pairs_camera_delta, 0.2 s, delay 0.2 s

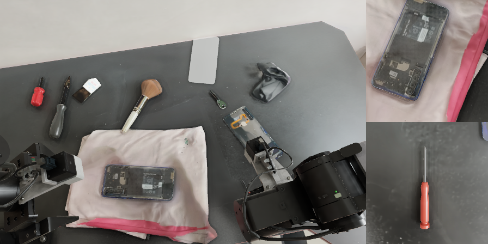R 163 154 571, -7 26 96, 92 -35 16, 31. L -200 120 501, 56 19 81, 30 86 -41, 92. Camera 667, 0 -42 -91

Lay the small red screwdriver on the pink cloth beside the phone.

R: position x=-4 y=+9 z=+19 rotation rx=-0.1 ry=-0.4 rz=+0.1 grip=-1 | L: position x=+0 y=+0 z=+0 rotation rx=+0.0 ry=+0.0 rz=-0.1
